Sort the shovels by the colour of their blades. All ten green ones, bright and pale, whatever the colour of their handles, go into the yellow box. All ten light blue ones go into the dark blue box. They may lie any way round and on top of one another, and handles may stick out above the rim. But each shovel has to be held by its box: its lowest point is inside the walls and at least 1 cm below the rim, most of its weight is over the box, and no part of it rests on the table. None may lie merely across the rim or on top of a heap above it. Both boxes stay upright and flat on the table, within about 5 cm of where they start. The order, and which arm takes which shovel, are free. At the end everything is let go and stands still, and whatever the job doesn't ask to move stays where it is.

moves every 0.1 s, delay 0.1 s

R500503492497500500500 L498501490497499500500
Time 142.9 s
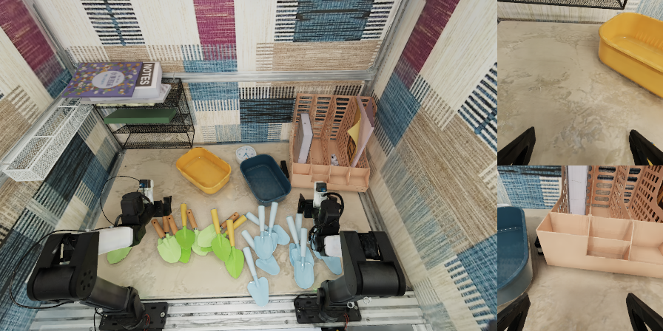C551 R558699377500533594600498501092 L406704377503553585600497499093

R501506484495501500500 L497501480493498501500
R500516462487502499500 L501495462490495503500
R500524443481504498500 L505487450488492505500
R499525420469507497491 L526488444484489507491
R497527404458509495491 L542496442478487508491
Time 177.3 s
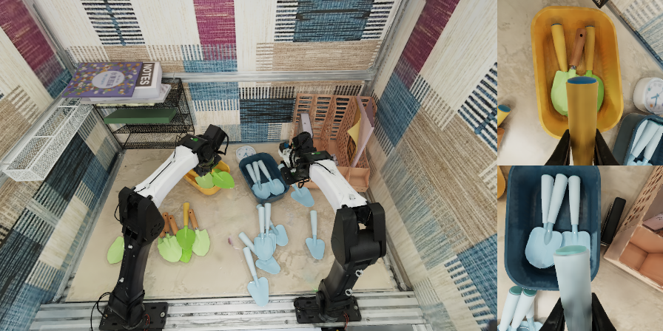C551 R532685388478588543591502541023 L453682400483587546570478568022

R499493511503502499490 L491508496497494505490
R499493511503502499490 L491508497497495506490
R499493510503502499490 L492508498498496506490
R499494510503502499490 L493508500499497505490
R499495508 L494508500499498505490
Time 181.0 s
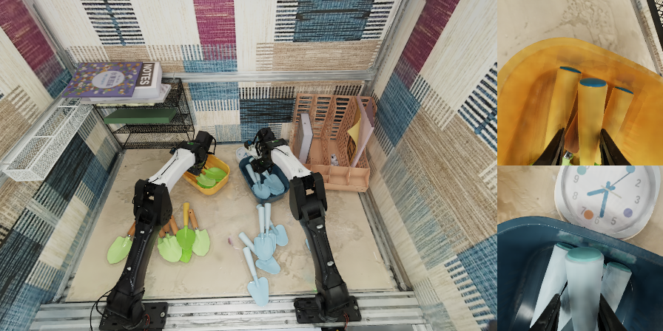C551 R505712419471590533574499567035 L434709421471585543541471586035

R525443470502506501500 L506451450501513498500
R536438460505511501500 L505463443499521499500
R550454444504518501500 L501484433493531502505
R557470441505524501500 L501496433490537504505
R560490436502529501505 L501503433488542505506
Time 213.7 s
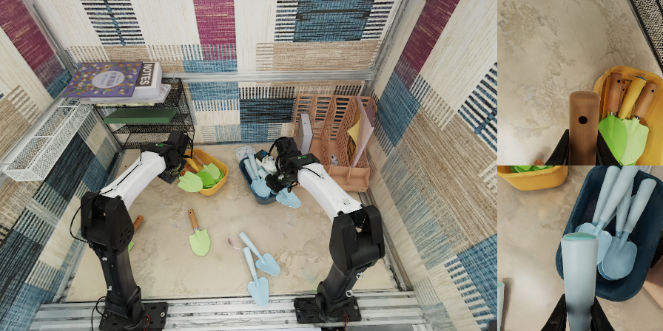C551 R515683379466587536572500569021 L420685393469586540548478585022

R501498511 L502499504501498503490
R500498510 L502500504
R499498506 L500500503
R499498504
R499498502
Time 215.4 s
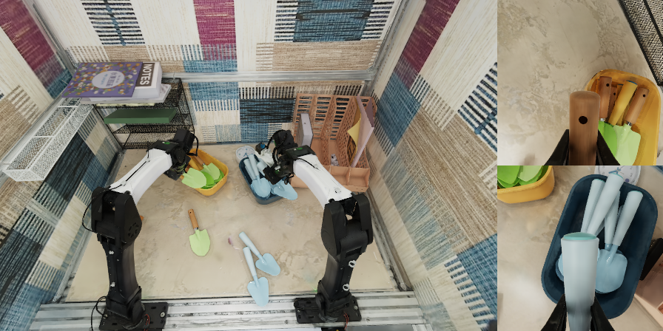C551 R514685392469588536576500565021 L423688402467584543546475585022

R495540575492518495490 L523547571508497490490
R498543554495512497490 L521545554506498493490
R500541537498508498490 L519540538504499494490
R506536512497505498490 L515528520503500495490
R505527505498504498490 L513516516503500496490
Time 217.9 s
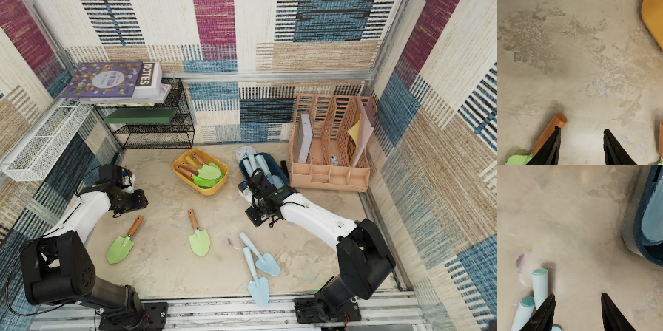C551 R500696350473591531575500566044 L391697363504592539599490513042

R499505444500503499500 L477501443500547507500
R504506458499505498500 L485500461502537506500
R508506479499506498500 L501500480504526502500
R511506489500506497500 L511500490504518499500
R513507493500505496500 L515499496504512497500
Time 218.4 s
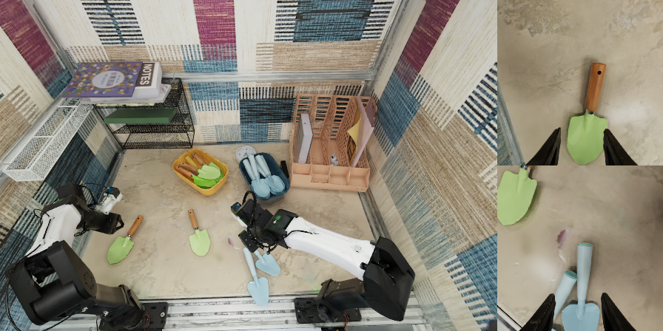C551 R495695332470590530573502568044 L377698345508594532596501473042

R513506494500503496500 L513498497504507496500
R512505494500502496500 L513498498504505496500
R512505494500502496500 L513498498504504496500
R510504495500502497500 L510498499504502496500
R506503496 L507498501503501497500
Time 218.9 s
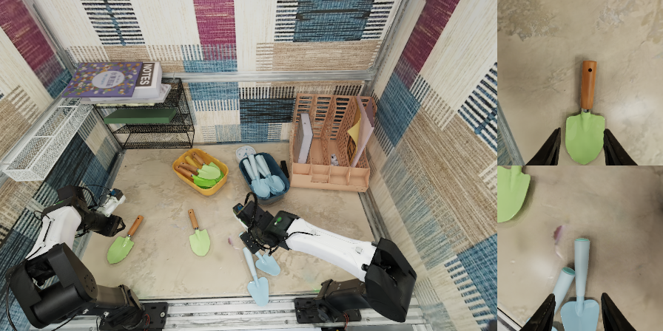C551 R497696331472591530575501566044 L380697344511594533594501466042

R503502498 L504500501
hold
hold
L498499501
L498499501
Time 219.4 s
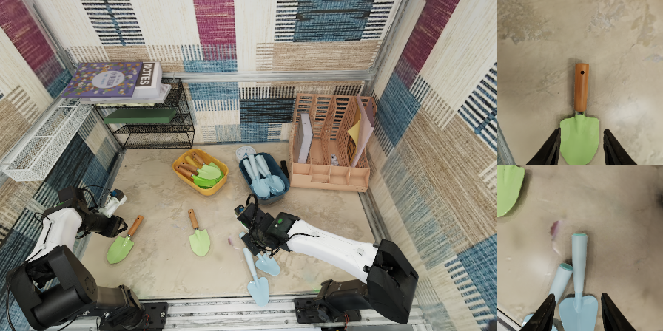C551 R499697331474591531576500565044 L381697344514593534594499465042

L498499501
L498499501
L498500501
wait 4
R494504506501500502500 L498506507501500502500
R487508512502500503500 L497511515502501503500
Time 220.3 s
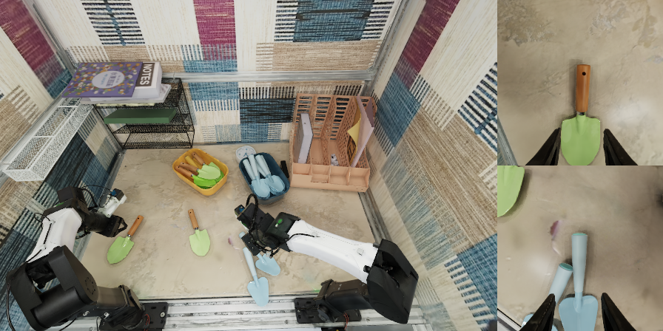C551 R499697331474591531576500565044 L381697344513593535594500465042

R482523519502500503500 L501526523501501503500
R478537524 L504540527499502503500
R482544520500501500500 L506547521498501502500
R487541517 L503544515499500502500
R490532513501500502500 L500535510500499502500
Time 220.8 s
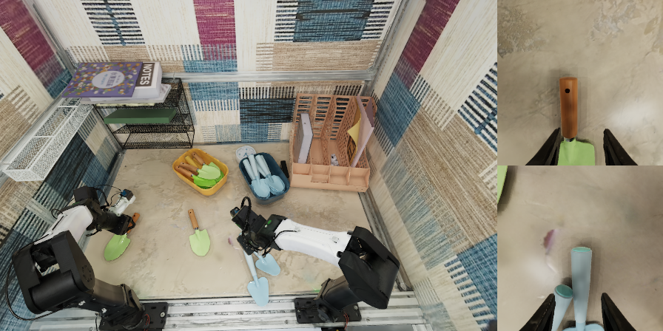C551 R494709335475592530576500564044 L383708350514593534593500463042

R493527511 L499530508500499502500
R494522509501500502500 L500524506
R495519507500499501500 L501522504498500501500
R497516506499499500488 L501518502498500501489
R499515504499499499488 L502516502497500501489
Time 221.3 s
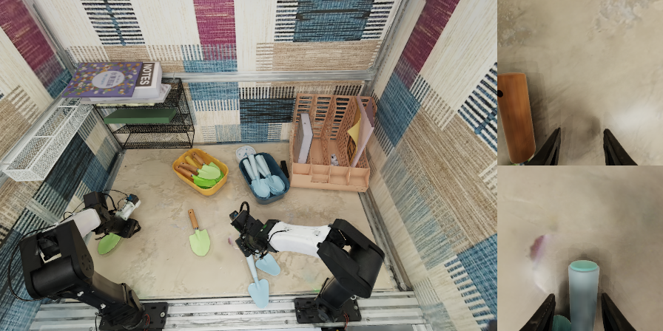C551 R493718337474591531577500564042 L384718352514593535593500463041

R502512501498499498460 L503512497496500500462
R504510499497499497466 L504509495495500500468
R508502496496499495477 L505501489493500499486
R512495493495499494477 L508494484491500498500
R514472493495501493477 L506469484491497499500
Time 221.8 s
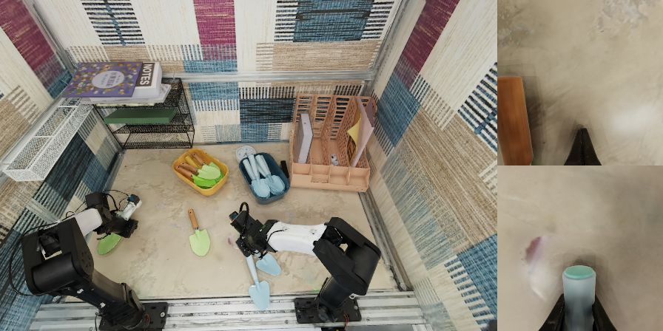C551 R493719336475592530577499564023 L384719352514593534593499464000

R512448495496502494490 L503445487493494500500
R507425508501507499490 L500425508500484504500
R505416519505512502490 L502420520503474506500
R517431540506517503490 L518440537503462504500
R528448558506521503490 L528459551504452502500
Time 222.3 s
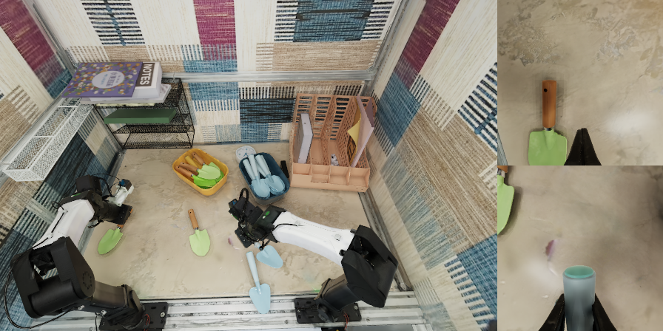C551 R493694340476591534581500559023 L387693358504592540598504480000

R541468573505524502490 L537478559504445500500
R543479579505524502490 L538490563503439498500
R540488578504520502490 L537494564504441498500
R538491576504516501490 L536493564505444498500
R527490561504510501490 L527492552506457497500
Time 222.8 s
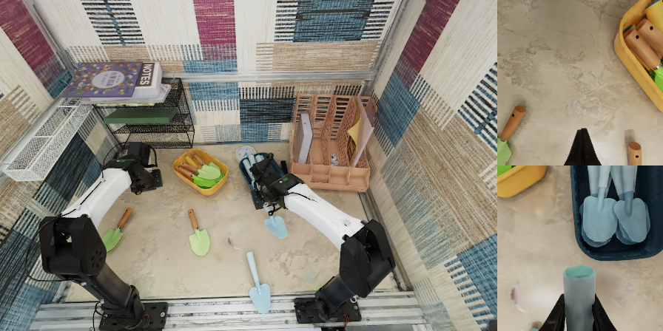C551 R512686370487588545596499528023 L409686386486590540594499534000

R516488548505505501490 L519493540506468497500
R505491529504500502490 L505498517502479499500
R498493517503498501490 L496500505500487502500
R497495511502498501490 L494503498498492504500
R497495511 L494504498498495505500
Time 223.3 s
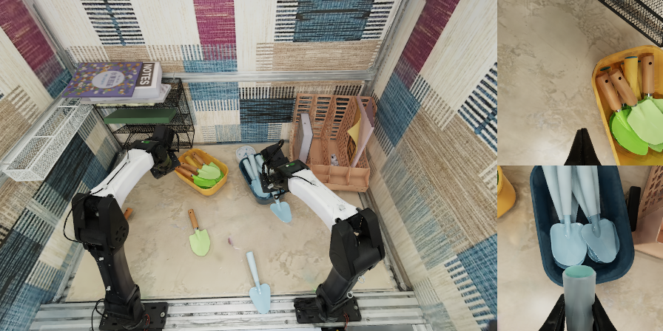C551 R516684379490587548597499522023 L416684397482589542583491556000

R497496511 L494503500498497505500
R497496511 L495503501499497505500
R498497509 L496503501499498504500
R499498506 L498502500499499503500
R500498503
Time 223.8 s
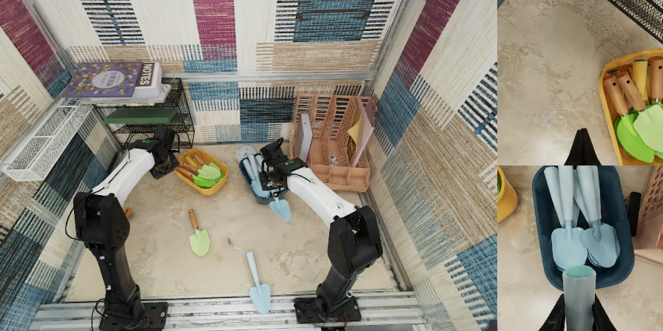C551 R516683381489587549597499523023 L414685396477589539580495559000

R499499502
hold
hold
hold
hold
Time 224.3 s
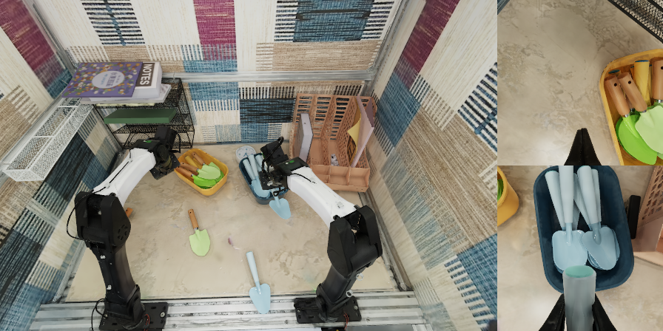C551 R515683382488586549597499524023 L414685396476589539581496559000

hold
R496503505498498501490 L498500500502502498514
R491505510497496501490 L496501500504504497509
R482512525495490500490 L487505490504509497512
R475519535492484499490 L478504480505515496500
R470524547491482497490 L466499469506523496511
R469527552491481496490 L462496466507530496508
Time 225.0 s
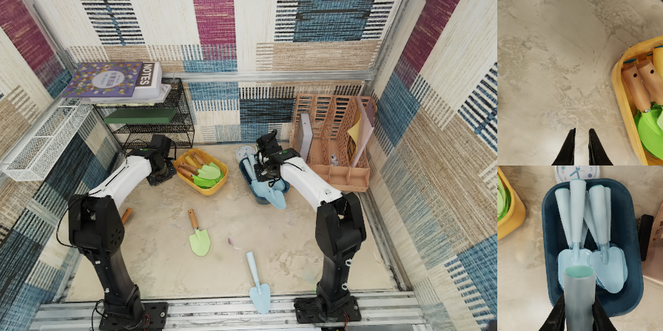C551 R508686396483588545594501534023 L407691388481591538585497552017

R470528551494486497490 L462499463507537497511
R472529548497491497490 L465505462506542499508
R480531531498495498490 L467509460505545500512
R486532519498497499490 L468510458505546500508
R495529502496498498490 L468509459506546500512
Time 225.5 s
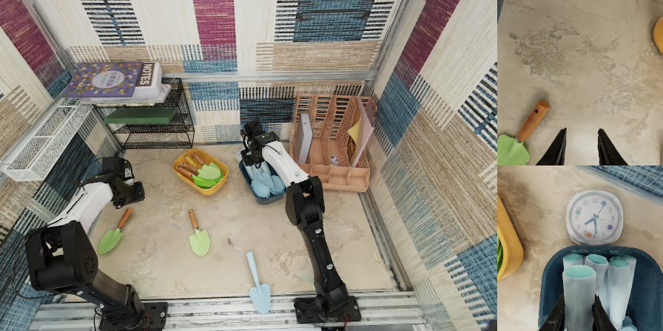C551 R497696418479587544590499543023 L388696370495592540597495522033

R497522499 L467509458506545501508
R498513497498499500514 L471509461506540502507
R499511495498499500513 L475510462505535502500
R500512492496499499511 L486509472504528501500
R500512490496499498500 L493508481504522500500
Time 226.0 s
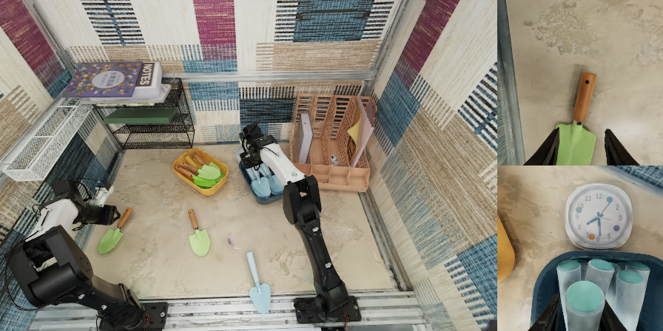C551 R496701419479588543590499544035 L368700353507591540599499485045

R501501489496499499500 L504506490503516498500
R502493488497500499500 L509503496503511497500
R505479475498500499500 L511501499503507496500
R505464462500500499500 L510501499503504496500
R507462439501502499500 L510501499503503495500
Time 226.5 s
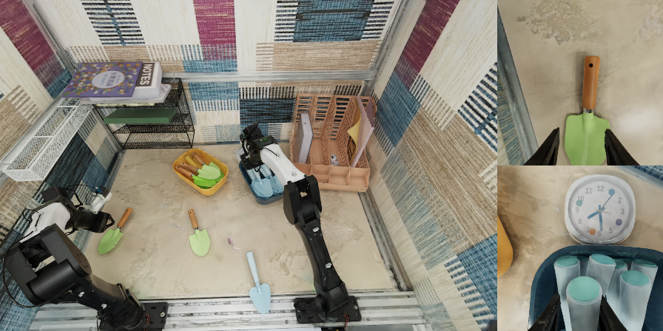C551 R497702416481590540590500544035 L365701350509592539596502472045

R503459425503502501500 L509501499503502495500
R500472413502503501500 L508501499503502495500
R499485412501505500500 L506500499502501497500
R503498412498507498500 L503499500
R507505411497508497500 L502499500
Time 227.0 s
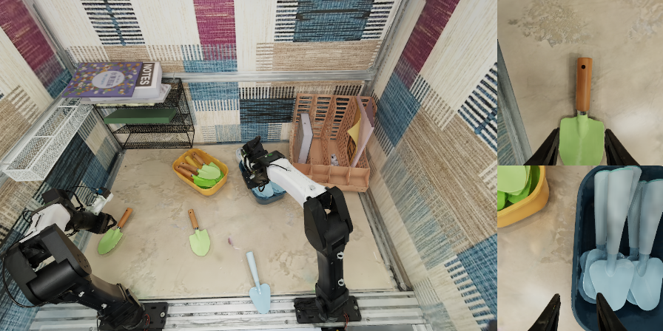C551 R499693384482591538590499545035 L367702350514590540595499470045

R510505410496509497506 L500498500
R512504409497509497506 L499498501
R513503410497510497506 L499497501
R517505409496511495500 L499497501
R519508409495511494500 L499497501
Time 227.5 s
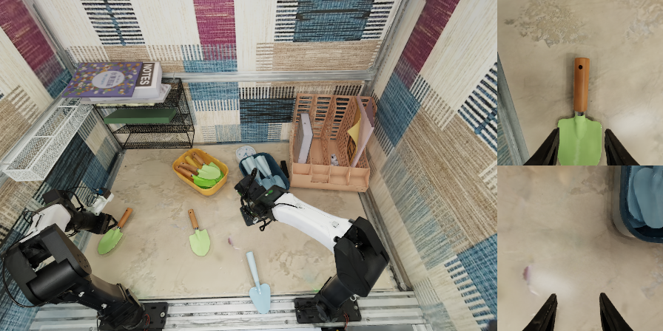C551 R499694348484592535591500542042 L368702350515590541595498469045

R522510409496512494500 L499498501
R523511413496512494500
R523510418497512495500
R521509439498512496500
R519509457499512497500
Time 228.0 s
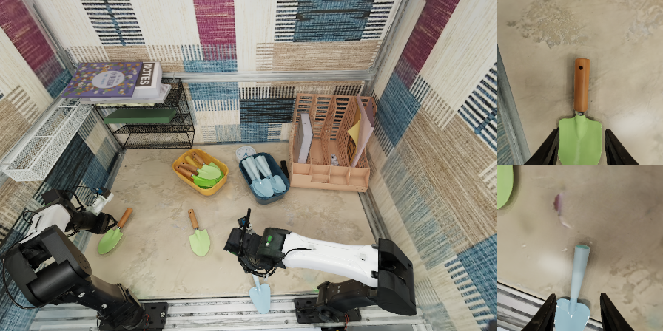C551 R498695313485594530591501541042 L368702350514590541595499469045

R520507480501511497500
R520506493502509496500
R520504499502507496500
R519504501502504495500
R518504501503503495500
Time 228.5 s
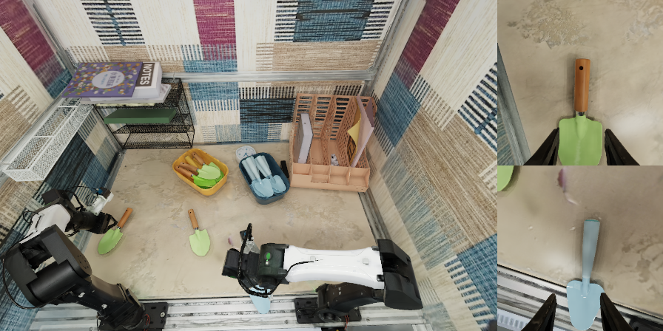C551 R498696305486595529594504533042 L368702350514590541595499469045

R518504501503502495500
R516504500502501495500
R510502500501501497500
R505501500
hold
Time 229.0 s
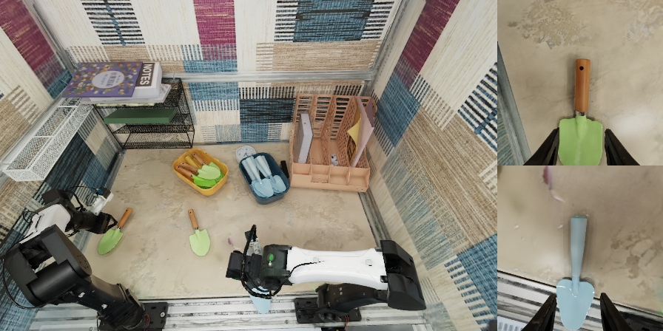C551 R503697305490595531595500531042 L368702350514590541595499469045

hold
hold
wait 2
R492506504500500503500 L499505512502500501500
R485511509500501505500 L499510524504501503500
R481526516500503505500 L502524533504501503500
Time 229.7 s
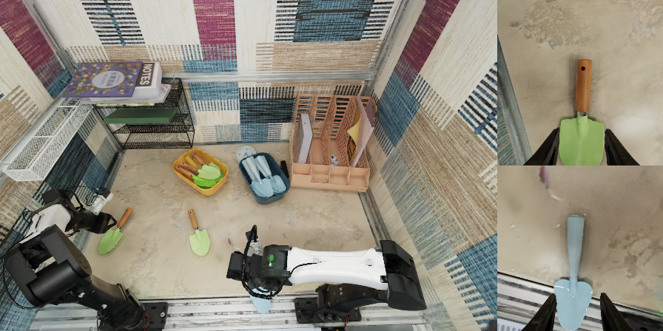C551 R503698305490594531595500530042 L367701352512589543595502470045

R477537522500504505500 L506539536
R482544519499503502500 L506547524499500499500
R486542514 L504546513498499498500
R488533509499499503500 L501536506
R490528506499498503500 L501529504499499499500
